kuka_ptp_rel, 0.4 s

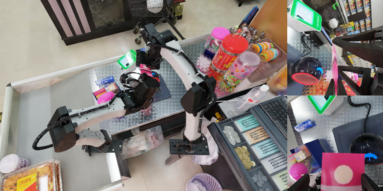R joints 32 110 119 -76 -8 32, 358 18 245, 25 32 -92, 7 -95 -31, 74. L joints -57 71 51 -6 -54 -92, 298 15 249, 96 -1 -26, 24 -34 91, 4. Camera -162 14 845, 50 1 -87, 1 -100 0

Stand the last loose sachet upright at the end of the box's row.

R: PTP_REL {A1 -3.06, A2 -2.38, A3 6.69, A4 -9.96, A5 0.71, A6 -3.42}
R: GRIP(87.8)
L: PTP_REL {A1 1.61, A2 -7.10, A3 3.41, A4 -22.49, A5 2.44, A6 -14.67}
L: GRIP(1.1)
